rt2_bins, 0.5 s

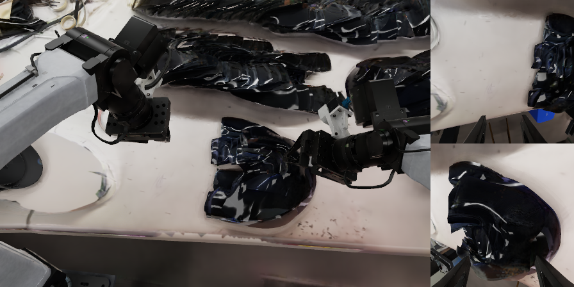R 283 -141 83, 10 52 -85, -5 -85 -52, 74. L 283 144 134, 3 -21 -98, 3 -98 21, 40. Camera 18 13 723, 41 3 -91, 11 -99 2

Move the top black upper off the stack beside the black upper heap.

0 127 128 124 126 133 128 56 128 128 127 128 129 128 147
